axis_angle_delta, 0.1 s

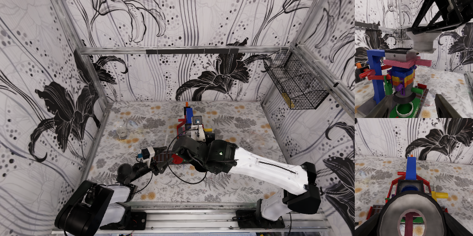R 253 -14 325, 88 2 -48, 5 -100 4, 84. L 223 104 227, 45 -87 17, -89 -46 0, 59. Camera -129 58 897, 64 0 -77, -1 -100 -1

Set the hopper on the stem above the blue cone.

right position: 0.8 0.4 -0.6; rotation: 0.94 0.33 -0.04 2.8; gripper: 4.3
left position: 0.0 0.0 0.0; rotation: 0.29 0.93 0.22 0.1; gripper: 6.0
